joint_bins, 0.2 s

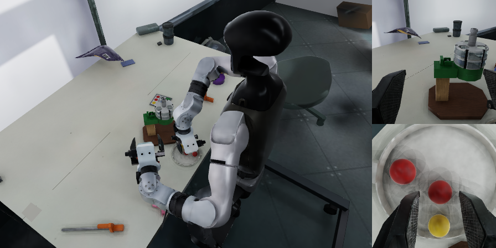R joints -87 -8 106 7 24 32 44, 175 55 21, -14 11 -98, 63 78 0, 32. L joints 15 54 0 -3 -56 -23 -51, 243 180 194, 66 -75 2, -75 -66 0, 69. Camera -109 506 825, 34 -54 -77, -84 -53 0

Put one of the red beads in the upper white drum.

128 128 128 130 129 128 130 90 128 128 128 128 128 128 128 213
